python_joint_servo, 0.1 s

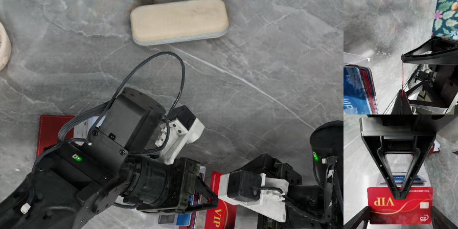R joints 21 81 37 -10 -41 -42, 257 -94 89, 17 77 -61, 97 -23 -2, 84. L joints -38 110 71 -20 47 -40, 264 -59 97, -19 -79 -58, -12 -57 81, 0. Camera 156 1 752, 34 -2 -94, -6 -100 0
right.servo_j([0.363, 1.411, 0.652, -0.176, -0.724, -0.734])
right.gripper.move(0.084)
left.servo_j([-0.665, 1.920, 1.236, -0.347, 0.826, -0.696])
left.gripper.move(0.000)

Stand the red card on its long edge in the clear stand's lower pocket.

right.gripper.move(0.081)
left.servo_j([-0.664, 1.916, 1.236, -0.343, 0.827, -0.705])
